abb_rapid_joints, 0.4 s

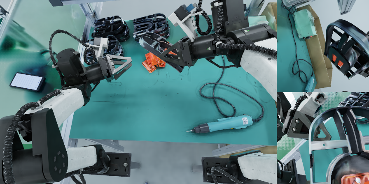R joints 15 86 70 -35 -57 -7, 306 -1 253, 11 90 -42, 73 -36 -57, 22. L joints 11 83 32 32 78 -54, 318 123 198, 38 -92 -7, -24 -17 95, 44. Camera 0 0 702, 38 15 -91, 5 -99 -14
T_ROB_R: MoveAbsJ [15.3,85.5,69.8,-35.3,-56.8,-6.6], vmax, fine, tool0;
T_ROB_R: g_MoveTo 21.6;
T_ROB_L: MoveAbsJ [10.6,83.2,32.0,31.8,77.8,-53.9], vmax, fine, tool0;
T_ROB_L: g_MoveTo 44.1;

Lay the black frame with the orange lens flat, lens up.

T_ROB_R: MoveAbsJ [17.9,91.4,73.1,-53.4,-47.5,-25.1], vmax, fine, tool0;
T_ROB_R: g_MoveTo 0.0;
T_ROB_L: MoveAbsJ [15.4,77.3,35.7,13.2,73.5,-25.6], vmax, fine, tool0;
T_ROB_L: g_MoveTo 43.4;
